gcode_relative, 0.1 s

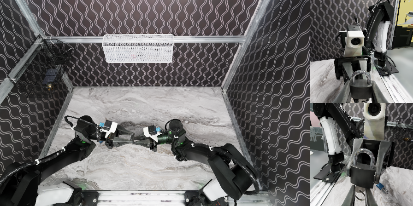R 196 21 236, -14 99 3, 98 13 12, 15. L 195 40 267, -15 -99 2, -99 14 -8, 32. Camera -121 -66 892, 63 0 -78, 0 -100 0

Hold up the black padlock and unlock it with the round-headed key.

T1 G91 G1 X0.4 Y0.4 Z-0.9 A-0.1 B0.4 C3.2 S0.0
T2 G91 G1 X0.5 Y0.3 Z0.5 A0.0 B-0.2 C0.2 S0.0
